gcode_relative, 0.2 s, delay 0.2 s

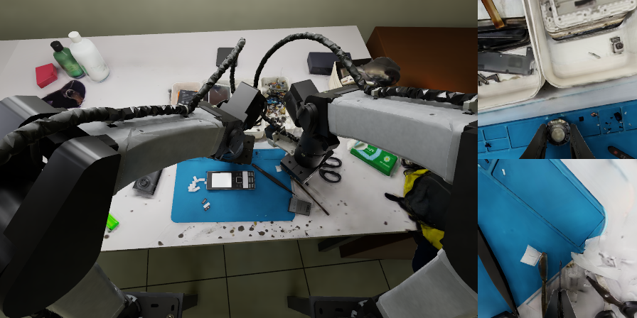R 301 -124 15, 0 0 -100, 68 -73 0, 4. L 355 36 20, 38 -4 -93, -15 -99 -2, 25. Camera 54 14 552, 47 1 -88, 2 -100 0

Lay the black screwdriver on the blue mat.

T1 G91 G1 X-8.4 Y7.0 Z18.0 A0.0 B0.4 C2.3 S0.0
T2 G91 G1 X44.2 Y-16.8 Z12.4 A-1.2 B-2.3 C1.0 S0.0
